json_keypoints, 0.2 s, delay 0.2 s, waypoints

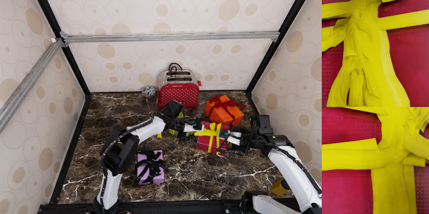R 262 -258 159, 48 31 -82, 87 -30 39, 71. L 313 -114 146, -12 -86 -50, -91 30 -29, 71. Camera -121 77 877, 64 -2 -77, -3 -100 0
{"right": {"points": [204.5, -295.2, 257.4, 222.1, -244.4, 140.8, 301.3, -271.8, 176.5]}, "left": {"points": [327.0, -11.5, 206.3, 271.9, -100.7, 132.6, 354.3, -127.5, 159.0]}}

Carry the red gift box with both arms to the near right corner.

{"right": {"points": [148.0, -387.1, 210.3, 172.1, -331.4, 97.4, 245.7, -374.1, 128.2]}, "left": {"points": [303.1, -143.3, 163.6, 229.1, -224.6, 97.8, 305.8, -264.4, 121.8]}}
